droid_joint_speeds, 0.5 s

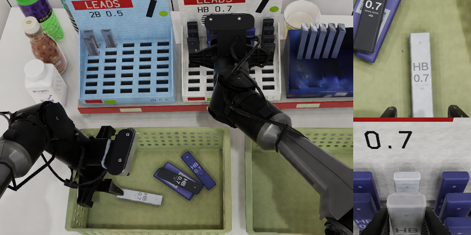R joints 43 129 -113 -58 42 72, 523 24 152, 85 5 -53, 6 -100 0, 19. L joints -6 89 -55 -23 63 104, 260 212 74, -7 -35 -93, -99 12 3, 32. Camera -3 -3 879, 44 14 -89, 10 -99 -10

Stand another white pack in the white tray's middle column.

[0.00, 0.01, 0.02, -0.04, -0.01, 0.04, 0.88, 0.01, 0.10, 0.16, -0.08, -0.24, 0.14, 0.69]
